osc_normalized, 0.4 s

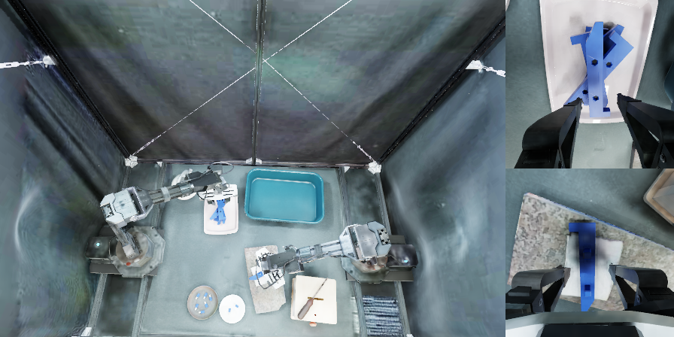R -72 -57 37, 0 1 -100, -87 -49 0, 51. L 194 141 99, -1 0 -100, 16 -99 0, 35. Camera -219 19 1258, 45 -1 -89, 2 -100 2

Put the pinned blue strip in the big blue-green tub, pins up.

[-0.009, 0.049, 0.086, 0.054, 0.007, -0.013, -0.65, 0.000, 0.000, 0.000, 0.000, 0.000, 0.000, -0.11]
